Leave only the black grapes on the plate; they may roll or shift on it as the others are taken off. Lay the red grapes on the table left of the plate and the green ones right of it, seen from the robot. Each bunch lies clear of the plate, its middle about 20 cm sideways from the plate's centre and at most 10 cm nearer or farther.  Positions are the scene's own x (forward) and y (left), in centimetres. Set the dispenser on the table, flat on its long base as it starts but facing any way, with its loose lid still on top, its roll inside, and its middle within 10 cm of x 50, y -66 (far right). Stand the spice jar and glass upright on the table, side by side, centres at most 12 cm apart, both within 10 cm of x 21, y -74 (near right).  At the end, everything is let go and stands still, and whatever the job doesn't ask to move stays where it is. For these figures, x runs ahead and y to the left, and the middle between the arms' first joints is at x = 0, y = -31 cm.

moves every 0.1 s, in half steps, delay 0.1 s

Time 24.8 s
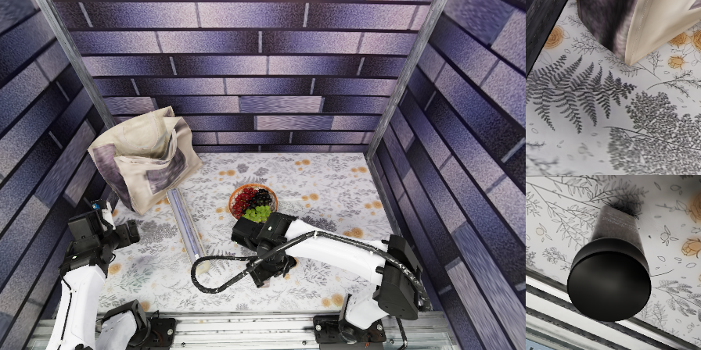C550 R509683312500600499586500551076 L389680347475567570594500534094

R496518507
R490534515
R489534517
R487538520
R486534522
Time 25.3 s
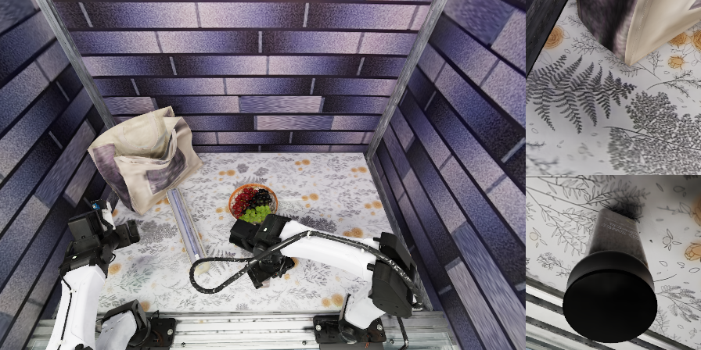C550 R508687313503600498586499551076 L389680347475567570594500534094

R486534522
R489532521
R490526520
R490522520
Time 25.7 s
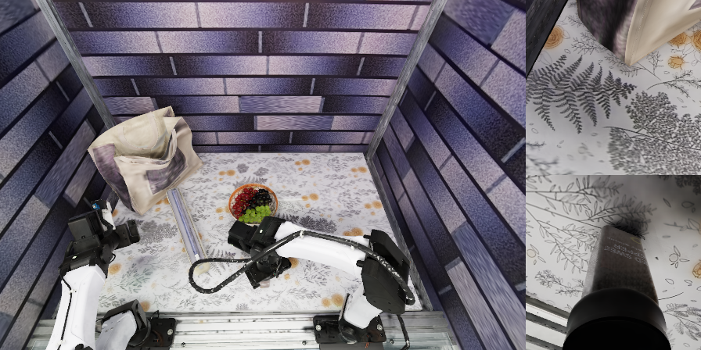C550 R507692314503600498586499551076 L389680347475567570594500534094

R493522519
R494522517
R495522516
R496518514
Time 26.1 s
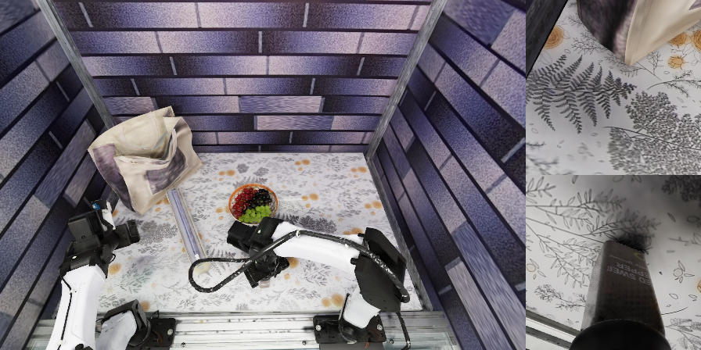C550 R506694315502600498586499551076 L389680347475567570594500534094

R497512512
R500508512
R501506510
R501506510
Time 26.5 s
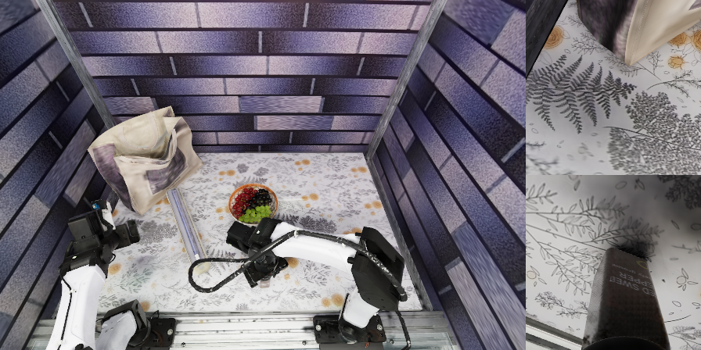C550 R505695316502600498586499551076 L389680347475567570594500534094

R501506510
R502506508
R501504506
hold
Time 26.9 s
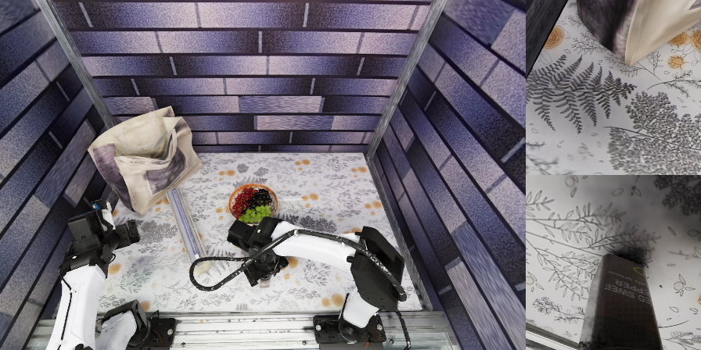C550 R505696317501600499586500551076 L389680347475567570594500534094

hold
hold
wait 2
R501500498500500500492
R501500498500500500492
